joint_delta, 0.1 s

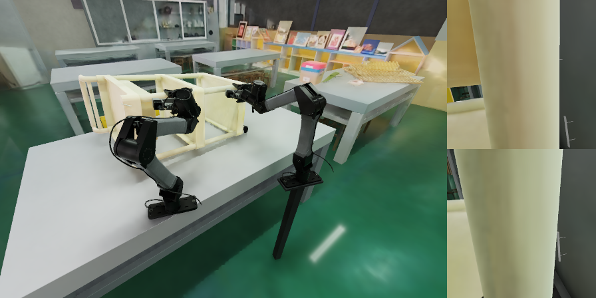R joints 23 94 62 43 -1 -83, 478 -107 343, 90 39 18, -11 -19 98, 31. L joints -39 64 43 51 -71 -57, 313 267 387, 81 56 17, -8 -19 98, 31. Camera -562 248 664, 79 -22 -56, -27 -96 0

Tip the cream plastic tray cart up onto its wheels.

R549484499481533586469 L484434595437510693469
